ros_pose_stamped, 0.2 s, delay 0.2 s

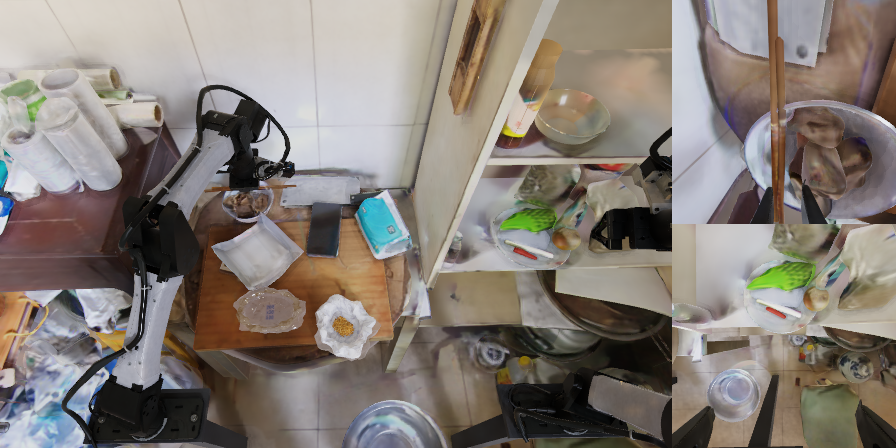R 249 -467 262, 46 -1 -89, -3 -100 0, 92. L 516 250 92, 25 7 -97, -97 -5 -25, 16. Camera -103 29 842, 55 1 -84, -1 -100 -2
right_pose: {position: {x: 0.2490, y: -0.4668, z: 0.2618}, orientation: {x: 0.971, y: -0.015, z: 0.238, w: 0.004}}
right_gripper: {position: 0.0918}
left_pose: {position: {x: 0.5156, y: 0.2496, z: 0.0919}, orientation: {x: -0.722, y: 0.679, z: -0.067, w: 0.113}}
left_gripper: {position: 0.0164}

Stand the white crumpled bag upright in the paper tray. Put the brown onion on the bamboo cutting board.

right_pose: {position: {x: 0.2432, y: -0.4791, z: 0.2162}, orientation: {x: 0.969, y: -0.002, z: 0.245, w: -0.005}}
left_pose: {position: {x: 0.4549, y: 0.2109, z: 0.1223}, orientation: {x: -0.756, y: 0.650, z: -0.058, w: 0.061}}
left_gripper: {position: 0.0266}
